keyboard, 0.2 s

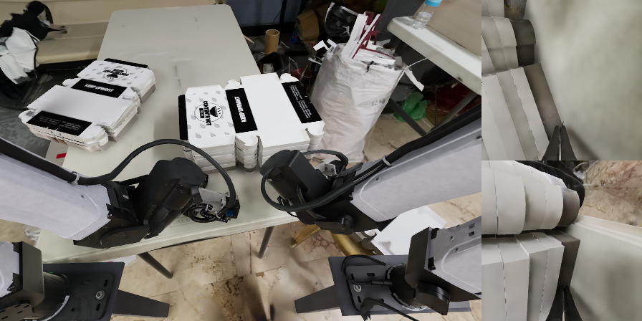R 111 445 301, -5 60 80, 29 78 -56, 0. L -80 445 275, 30 59 75, -24 81 -54, 0. Camera 460, 1 81 59, 100 -2 0

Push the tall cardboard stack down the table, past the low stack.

R> q1 L> a1 w9
